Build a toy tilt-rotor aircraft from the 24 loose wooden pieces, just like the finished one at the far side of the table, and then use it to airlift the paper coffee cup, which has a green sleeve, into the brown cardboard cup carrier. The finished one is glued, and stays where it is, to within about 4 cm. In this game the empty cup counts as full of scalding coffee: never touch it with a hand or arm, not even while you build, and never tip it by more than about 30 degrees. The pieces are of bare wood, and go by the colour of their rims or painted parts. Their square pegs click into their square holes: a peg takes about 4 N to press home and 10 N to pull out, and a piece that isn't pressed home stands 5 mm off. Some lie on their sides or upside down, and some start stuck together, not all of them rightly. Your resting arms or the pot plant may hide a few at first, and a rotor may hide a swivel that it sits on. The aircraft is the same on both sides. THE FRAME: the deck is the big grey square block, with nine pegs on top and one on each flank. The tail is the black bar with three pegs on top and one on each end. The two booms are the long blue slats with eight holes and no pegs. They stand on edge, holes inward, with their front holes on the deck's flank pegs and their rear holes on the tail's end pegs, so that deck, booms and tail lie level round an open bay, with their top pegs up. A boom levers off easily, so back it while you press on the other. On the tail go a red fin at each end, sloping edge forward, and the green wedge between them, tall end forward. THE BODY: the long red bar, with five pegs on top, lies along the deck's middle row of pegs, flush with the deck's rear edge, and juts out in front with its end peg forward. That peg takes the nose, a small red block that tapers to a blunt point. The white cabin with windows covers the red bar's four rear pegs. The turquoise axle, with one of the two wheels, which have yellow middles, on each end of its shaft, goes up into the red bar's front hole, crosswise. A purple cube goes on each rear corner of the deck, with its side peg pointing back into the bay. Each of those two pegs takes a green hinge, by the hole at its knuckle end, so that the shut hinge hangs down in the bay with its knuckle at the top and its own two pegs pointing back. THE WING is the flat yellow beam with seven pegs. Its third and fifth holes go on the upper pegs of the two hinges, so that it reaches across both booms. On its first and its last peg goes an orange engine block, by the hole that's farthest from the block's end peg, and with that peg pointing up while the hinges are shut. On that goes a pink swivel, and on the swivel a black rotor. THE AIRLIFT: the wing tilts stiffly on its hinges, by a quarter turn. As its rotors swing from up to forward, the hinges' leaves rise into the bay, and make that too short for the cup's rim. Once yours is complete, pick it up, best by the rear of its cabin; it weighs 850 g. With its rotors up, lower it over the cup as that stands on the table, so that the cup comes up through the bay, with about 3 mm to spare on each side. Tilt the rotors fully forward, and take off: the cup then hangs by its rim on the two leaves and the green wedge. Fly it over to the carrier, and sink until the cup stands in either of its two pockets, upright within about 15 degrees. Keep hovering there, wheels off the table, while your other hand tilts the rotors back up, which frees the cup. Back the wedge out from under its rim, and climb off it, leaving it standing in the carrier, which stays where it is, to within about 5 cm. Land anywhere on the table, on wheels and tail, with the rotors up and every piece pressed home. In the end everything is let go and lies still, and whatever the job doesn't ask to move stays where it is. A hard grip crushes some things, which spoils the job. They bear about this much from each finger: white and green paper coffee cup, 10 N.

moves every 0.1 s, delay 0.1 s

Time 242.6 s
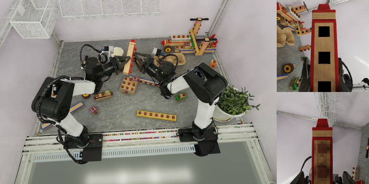C562 R493652385424477560490596525055 L488652379589494546507404475032

R490493507
R489492506
R490493506
R490492505
R492493504
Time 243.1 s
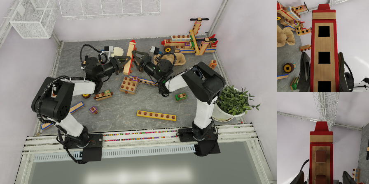C562 R491652387424477560490596525055 L488652379589494546507403475032

R494494502
R495494501
R496494500
R496494500
R496493500
R496494500
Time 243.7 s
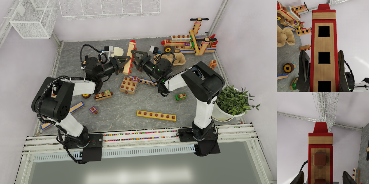C562 R490651388424476560490596525055 L488652379589494546507403475032

R498496501
hold
hold
hold
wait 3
R500499500501500500460
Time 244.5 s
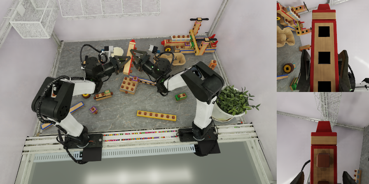C562 R489650388424476560490596526055 L488652379589494546507404475032

R500499500501500500460
R501499500501500500464
R501499500501500500469
R501499500501500500469
R501499500501500500469
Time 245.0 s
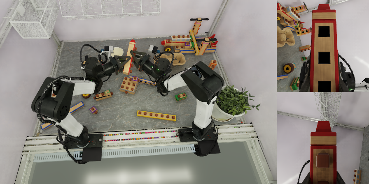C562 R489650388424476560490596526031 L488652379589494546507404474032

L500501499500501500515
L501501498499502500515
L501500499499501500513
R501497499 L500502499
R501495499 L500503499
R501495499 L500503499
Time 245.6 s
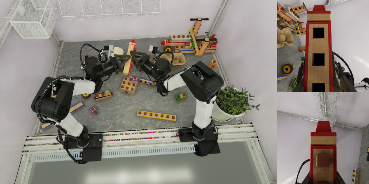C562 R489651388423477560491596526031 L488651379589494546506404474045

R501496499 L500503499
R501496499 L500503499
R500496499 L500503499
R500496499 L500503499
R500496499 L500503499
R501496499 L500503499
R501496499 L500503499
R501496499 L500503499
R501496499 L500503499
R501496499 L500503499
R501496499 L500503499
R501497499 L500502499
R500497499 L500502499
R500497499 L500502499
R500498500
R501498500
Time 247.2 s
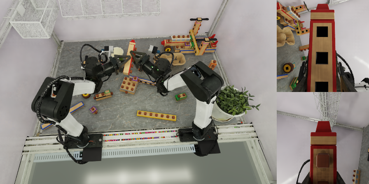C562 R489651388424476560490596526031 L488652379589494546507403475045

R501498500
R500498500
hold
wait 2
L491501496
R499500500 L481501492
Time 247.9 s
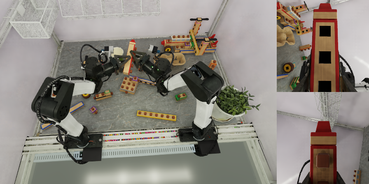C562 R489650388424476560490596526031 L487653378589495546507403476045

L468501488
L461499486
L466497486
L470495500503497502500
L473493515504493505500
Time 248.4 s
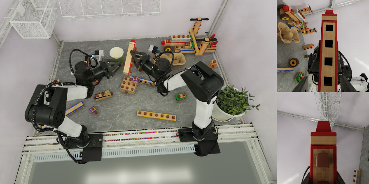C562 R489650388424476560490596526031 L473653375587496549508403477045

L475495521503491507500
L474496530503488510500
L472496535502486512500
L476497532502486511500
R491507506502500493490 L471498532501485513500
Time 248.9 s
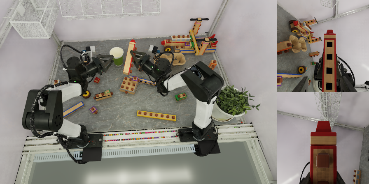C562 R489650388424476560490596526031 L463651383579503561521405477045

R483514511503501485490 L467500531500484515500
R482517512502501484490 L471499527500486513500
R478530512501501479490 L467498525500485515500
R473542512499501474490 L464500524499485517500
R476541510498500477490 L469499520499488514500
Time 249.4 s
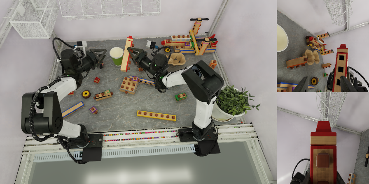C562 R484648392422481560502594534031 L453651391568514572537409483045

R474545511498499475490 L464497517499487516500
R473550513498499471490 L461499514498487518500
R470551514499498468490 L454496512497486521500
R469550512500497466490 L450494509496486523500
R471550509500496465490 L451496501493487524500
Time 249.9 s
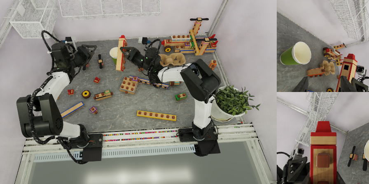C562 R475652397419497559526588540031 L437648396550528582556417494045

R473552507500495465490 L452499495491488525500
R476552504500494465490 L467502494493492519500
R478552501500493465490 L480504496495496512500
R480550497499491465490 L491506498496499507500
R482548495500490465490 L494502501498500505500
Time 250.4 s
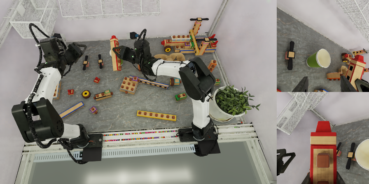C562 R465656399419522554552570550031 L427649393536544582570429507045

R486547492500489465490 L495497503500500504500
R489547489499488465490 L495495504501499503500
R492548485499487466490 L495495504
R494548483499486466490 L497499503
R496549480498485467490 L498502502
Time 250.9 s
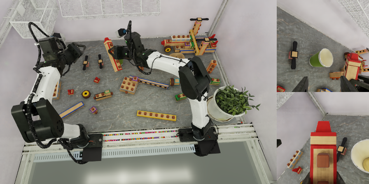C562 R461658398422541548563548561031 L425647393534544583572431507045

R498549478498484467490 L500502502
R501549475498483468490 L500503501
R504549473498482468490
R506551471497481469490
R508552470497480470490
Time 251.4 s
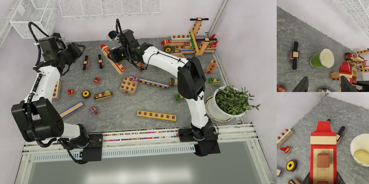C562 R460662392429560538561525575031 L425648394534545583572431507045

R510557469496479470490
R511560468496478471490
R512567468496478472490
R512570469495479474490
R511564473495483478490
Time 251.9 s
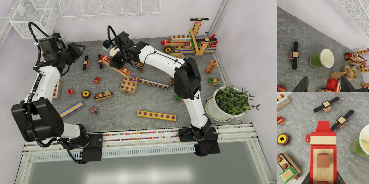C562 R462672384440576526546507588031 L425648394534545583572431507045

R511561476494485481490
R511556477494487483490
R511555478493489484490
R512556478492490485490
R512556477491491485490
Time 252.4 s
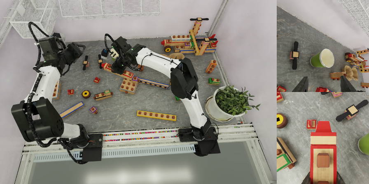C562 R463680381445581520534499594031 L425648394534545583572431507045

R512551479491494487490
R511548480491495488490
R511547481491496489490
R510547483491497490490
R510548483491497490490
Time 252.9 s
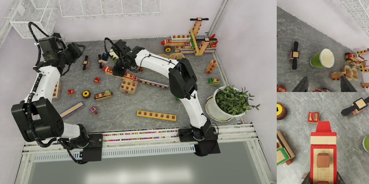C562 R464684380448583518531499595031 L425648394534545583572431507045

R509548484492497491490
R508545485492498491490
R507541486492498492490
R506537486492498492490
R507536486492498492490
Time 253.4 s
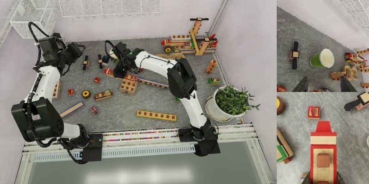C562 R464687379449584518530499595031 L425648394534545583572431507045

R507535486492498492490
R507535485492498492490
R507531486493498493490
R507522487494498494490
R507515491495499496490
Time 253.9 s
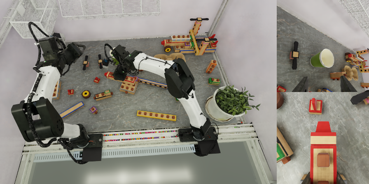C562 R465694377453587513529501596031 L425648394534545583572431508045

R505507496497500498490
R502499499
R499495500
R499495501
R499495501
R499495501
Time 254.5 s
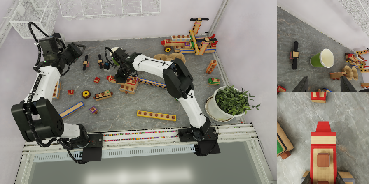C562 R466697375455589511529503596031 L425648394534545583572431508045

R499495501
R499496502
R500496502
R500496502
R499496501
R499496501
R499496501
R499496501
R499496501
R499496501
R499496501
R501493505502501503490
R503491510503503504490
R502492508503502504490
R502494507502502503490
R501494506502502503490
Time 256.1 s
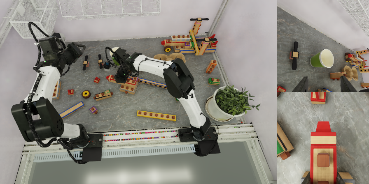C562 R466697376453588512529502596031 L425648394534544583572431507045

R501495504
R501495502
R501494502
R501494503
R501493503
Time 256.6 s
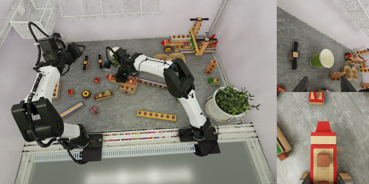C562 R466697377453587513529502596031 L425648394534544583572431507045

R500494503
R500497502
hold
hold
hold
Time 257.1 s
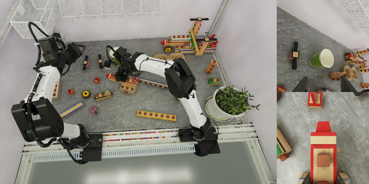C562 R466695377452586514530502595031 L425648394534544583572431507045

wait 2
R500501499499499499490
R499501498
R499502499
R500502501
R500503501
R500503501
R500504501
R500505500
R500505500
R500506501
R500506501
R500507501
R500507501
R500508500
R500509500
R500509501
R500510500
R500510500
R500511500
R500511500
R500511500
R500511500
R500511499
R500511500
R500511500
R500510499
R501509499
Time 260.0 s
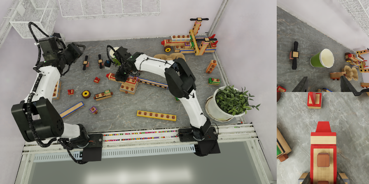C562 R466696378452586513530502595031 L425648394534545583572431507045

R501506500
R500503500
hold
hold
hold
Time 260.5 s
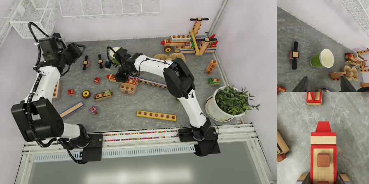C562 R466698378452587513530503595031 L425648394534545583572431507045

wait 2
R500500499
R499501499501499500490
R499502499
R499503499
R500504499
R500504499
R500504499
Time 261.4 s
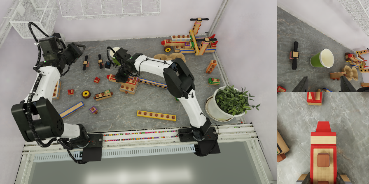C562 R466698377452587513529502596031 L425648394534545583572431507045

R499504499
R500504499
R499504499
R499504499
R499503499
R499504499
R500504499
R500503500
R500503500
R500503500
R500503500
R501510499499500499490
R501517498499500498490
R504528495497499496490
R507538493495500494490
R511546490493500492490
R513552487491499490490
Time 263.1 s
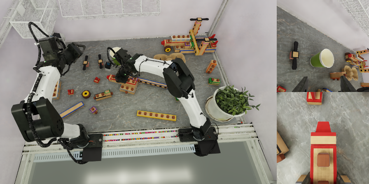C562 R466699377452587513530502596031 L425648394534545583572431507045

R515556484490499489490
R516555484490499489490
R518558482489499487490
R520561481488499487490
R521564479488499486490
R522566478487499485490
R522566478487499485490
R522566479488499485490
R522566479488499485490
R522566479488499485490
R523566479488499485490
R523566479488499485490
R523566479488499485490
R523566479488499485490
R523566479488499485490
R523566479488499485490
R523566479488499485490
R523566479488499485490
R523566479488499485490
R500500500500500500490
hold
R501502499
R501502498
R501502498
R501501498
R501501499
R501500499
R501500498
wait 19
R501500499500500499515
R502500500500500499515
R502500500500500499514
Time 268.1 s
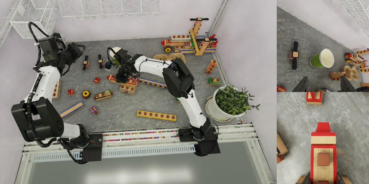C562 R467700377453587511529503596045 L425648394534544583572431507045

R499499502
R497498503
R497497503
R498497504
R498498503
R498498503
R497498503
R498498503
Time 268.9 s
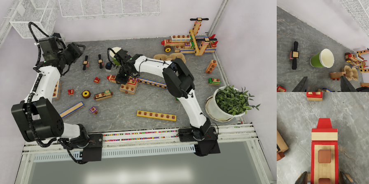C562 R467700377453587512529503596045 L425648394534544583572431507045

R499498502
R499499501
hold
hold
hold
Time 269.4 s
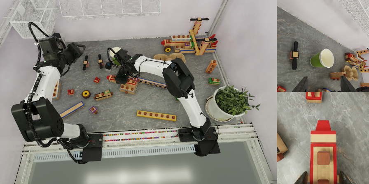C562 R467700377452587512529502596045 L425648394534544583572431507045

hold
R506492499
R511484498
R520468494499501499500
R528453490498501498500
R531453490493504494495
R530463491489507490495
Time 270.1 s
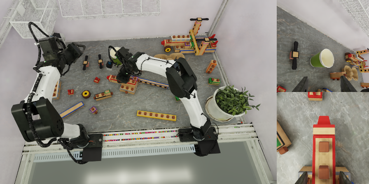C562 R472692376454588512530503595043 L425648394534544583572431507045

R527477490486509487466
R527492486484509485469
R527507483483509484484
R525517484484508485500
R521519486487507487490
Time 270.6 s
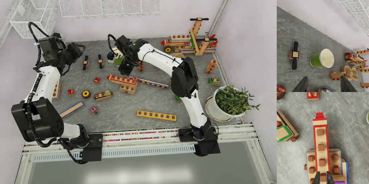C562 R477683375465594505538509592004 L425648394534544583572431507045

R516516489490505490491
R512514491492505492500
R510514492493504493500
R508512493494504494500
R507510494495503495500
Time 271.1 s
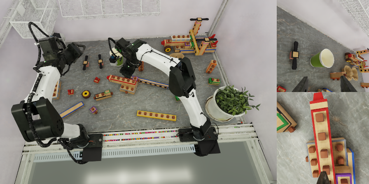C562 R480686373471596502541511590000 L425648394534544583572431507045

R506508495495503496500
R505507496496502496500
R505506495496502496500
R504506496496502496500
R504505496496502497500
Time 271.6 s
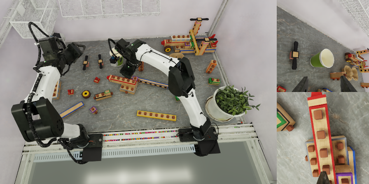C562 R481688373474596500543512589000 L425648394534544583572431507045

R503503497498501498500
R502502497
R501500498
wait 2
R501504500499501499500
R501509500498501497500
R500511500498501497500
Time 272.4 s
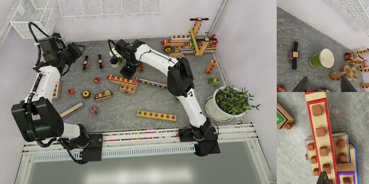C562 R481689372476597498545513588000 L425648394534544583572431507045

R500513500
R499510501
R499507502
R499510502
R499514501499500500500
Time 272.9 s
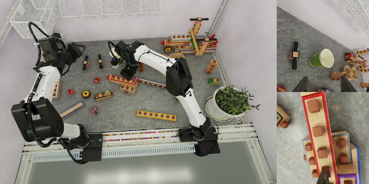C562 R482691372478597497546513588000 L425648394534544583572431507045

R501527498497500497500
R503540495494500495500
R508553490491500491500
R514565486488500488500
R513565486489500488500
R518574483487500485500
R518572483487499485500
R518570485488500486500
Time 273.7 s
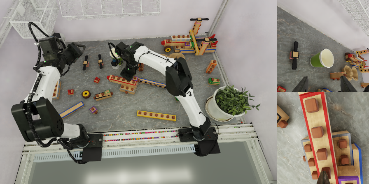C562 R482692372478597496546514588000 L425648394534544583572431507045

R518570485488500486500
R518570485488500486500
R518570484488499485500
R518570485488499485500
R518570485488499485500
R519570485488500485500
R518570485488499485500
R518570485488500485500
R518570485488500485500
R518570485488500485500
R519570485488500485500
R500500500500500500500
hold
R500502499
R501503500
R504495501 L502511490498504507509
R507487502 L503522480495507514509
R507487501 L503523479495506513505
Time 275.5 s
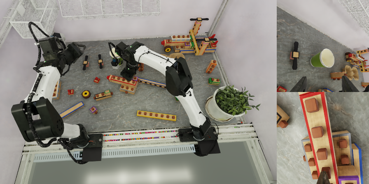C562 R482692372479598495546514588000 L425650393534546582575434506053

R515480506501503500500 L504526473493507516509
R525475511503505501500 L503528471493509518509
R526473512503505501500 L502525473493508517505
R532466511505506502500 L503527471493509516505
R534462510506507503500 L504528470492510517505
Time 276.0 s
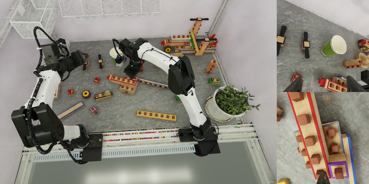C562 R490688375480598497552514585000 L426657384532557576586449503063

R535464508506506503500 L504529469492511516500
R537464509507507503500 L504528468492512517500
R538467509507507503500 L503529466492512517500
R537470507507507502500 L504527466491512516500
R537470507508507502500 L503527465491513516500
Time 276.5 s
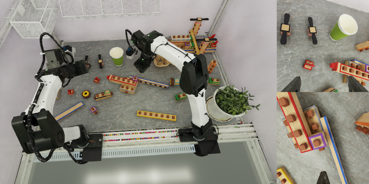C562 R505679379479598503561511579000 L427665375530568567593465494066

R538470505509507502500 L503527465491514516500
R536471504508507502500 L502528464490513515500
R538471503509507502500 L503527463490514515500
R539472502509508502500 L502527462490515514500
R539475499508507501500 L502526463490514514500
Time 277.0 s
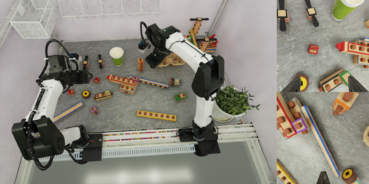C562 R522670380480597512571506570000 L428673363527578557596481480066

R539475499508508501500 L501528458489516515500
R539476497508508501500 L501529454488519516500
R529482497507505500500 L501524461489515512500
R516487499506502500500 L501524459488517512500
R505491501505499501500 L501526455487519513500
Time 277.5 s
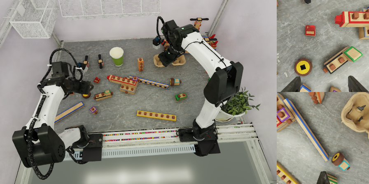C562 R534664379481596519577503563000 L429680352524586546593493463066

R501495501503499501500 L500528447485522514500
R500494501503498501500 L500528444484523514500
R500493501504498501500 L500521456487518511500
R500493501504498501500 L500520459487517509500
R499493501504499501500 L499519461488516508500
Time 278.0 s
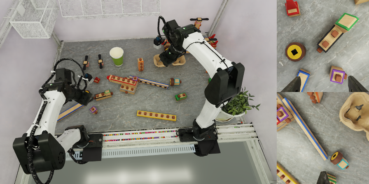C562 R534665379481596518577503564000 L429686341521592533584501445066

R499494501503499501500 L499519460487515508500
R500496501 L500516465488513506500
L501517472489510505500
L501518476490507503500
L502518479491505503500
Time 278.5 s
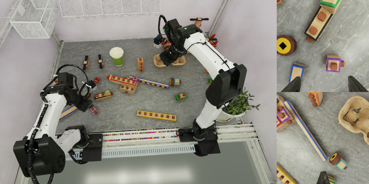C562 R534663379480596521576502565000 L429690334519595525575502434066

L501516482492504502500
L501515485493504502500
L501514486494503502500
L501515487494503502500
L501512487494503502500
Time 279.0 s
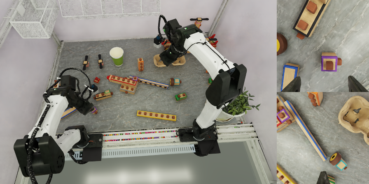C562 R534663379480596521576502565000 L430694331519596521573501432066

L500509489494502502500
L500507489494502501500
L500507489494501501500
L500506488494501501500
L500506488494501501500
